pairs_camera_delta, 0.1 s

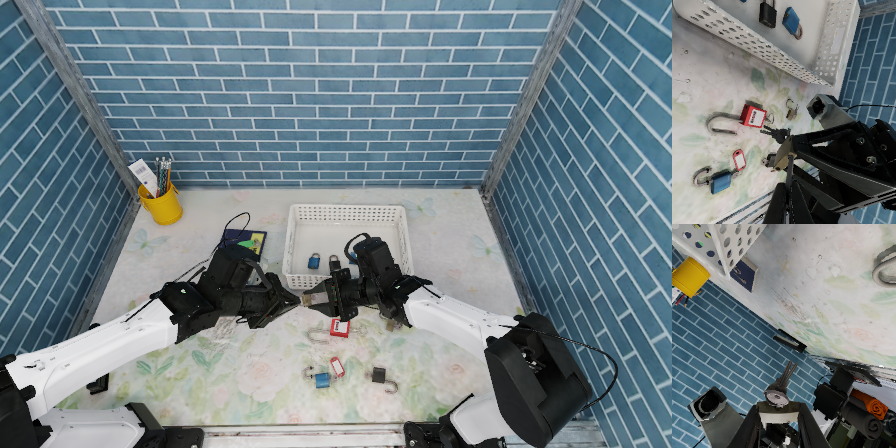R -53 162 791, -86 21 47, 20 98 -8, 29. L -87 162 762, 68 16 72, 61 -67 -42, 4. Camera 868, 1 -64 -77

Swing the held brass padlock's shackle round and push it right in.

R: position x=+2 y=+1 z=+1 rotation rx=-0.4 ry=+0.9 rz=+0.2 grip=-29 | L: position x=-7 y=+3 z=+3 rotation rx=+18.9 ry=+3.8 rz=+20.8 grip=-3
